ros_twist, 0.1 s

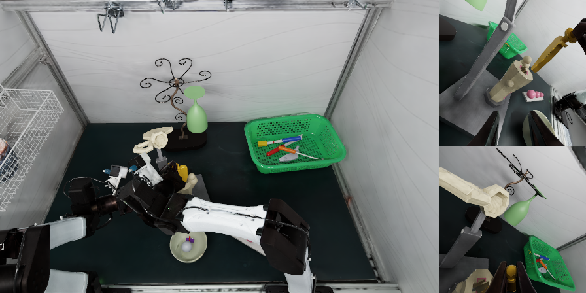R 305 78 269, 98 -6 -19, 8 -76 65, 12. L 284 176 145, 40 -90 -15, -66 -40 64, 38. Camera -140 -65 878, 65 0 -76, -1 -100 0

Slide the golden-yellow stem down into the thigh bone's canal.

right_twist: {linear: {x: 0.002, y: 0.029, z: -0.033}, angular: {x: -0.18, y: -0.13, z: -0.03}}
right_gripper: {position: 0.000}
left_twist: {linear: {x: 0.000, y: 0.000, z: 0.000}, angular: {x: 0.00, y: 0.00, z: 0.00}}
left_gripper: {position: 0.039}
